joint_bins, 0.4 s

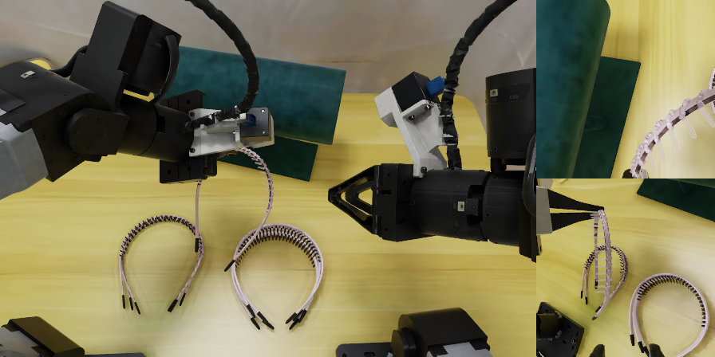R joints 5 36 53 -68 -35 9, 144 -120 242, 46 62 -63, 31 -78 -54, 26. L joints -32 70 55 -36 17 59, 252 12 186, 36 -57 -74, -90 0 -43, 4. Camera -58 -21 592, 54 -4 -84, -4 -100 2

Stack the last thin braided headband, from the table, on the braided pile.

128 128 128 128 128 128 72 142 141 138 89 108 115 1
